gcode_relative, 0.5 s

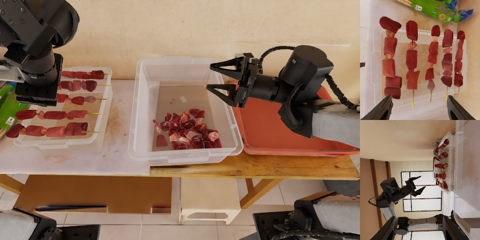R 295 -97 269, 34 94 -1, -1 0 -100, 60. L 292 299 253, 37 43 -82, 92 -3 40, 69. Camera -59 11 570, 61 -5 -79, -7 -100 2

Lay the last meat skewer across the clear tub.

T1 G91 G1 X0.0 Y0.0 Z0.0 A0.0 B0.0 C0.0 S59.9
T2 G91 G1 X1.8 Y-7.9 Z4.3 A-0.3 B-1.7 C0.1 S69.9
